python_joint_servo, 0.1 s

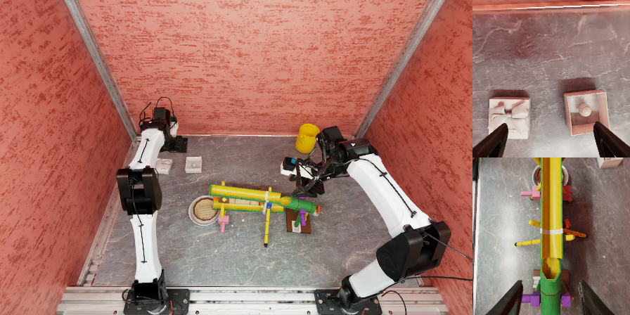R joints 14 92 92 -77 -34 -66, 291 -131 236, 6 58 -81, 100 -9 1, 53. L joints 3 134 126 -56 4 4, 558 319 116, 43 -5 -90, -6 -100 3, 87. Camera -116 61 883, 63 -1 -77, 0 -100 1
right.servo_j([0.253, 1.598, 1.613, -1.337, -0.594, -1.159])
right.gripper.move(0.053)
left.servo_j([0.046, 2.338, 2.199, -0.980, 0.078, 0.076])
left.gripper.move(0.087)

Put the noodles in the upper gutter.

right.gripper.move(0.054)
left.servo_j([-0.039, 2.420, 2.313, -1.139, 0.002, -0.046])
left.gripper.move(0.082)
